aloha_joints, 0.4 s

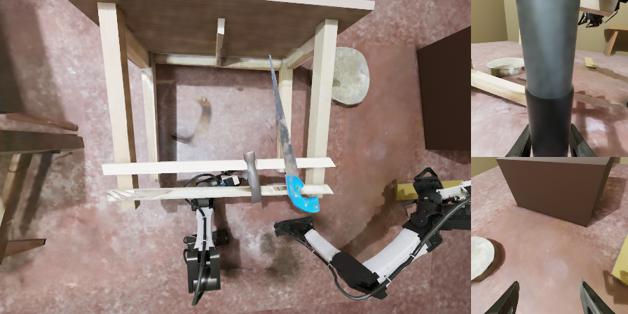R joints -60 91 90 -28 -6 5, 259 -628 330, 53 -70 -47, -83 -55 -12, 60. L joints -4 100 36 64 75 -4, 334 32 186, 20 -98 0, -98 -20 8, 35. Camera 463 147 944, -8 -11 -99, -11 -99 12
[-0.070, 1.752, 0.620, 1.113, 1.302, -0.070, 0.38, -1.042, 1.584, 1.578, -0.494, -0.101, 0.085, 0.65]

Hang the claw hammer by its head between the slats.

[-0.072, 1.824, 0.571, 1.194, 1.303, -0.057, 0.00, -1.042, 1.584, 1.578, -0.494, -0.101, 0.085, 0.65]
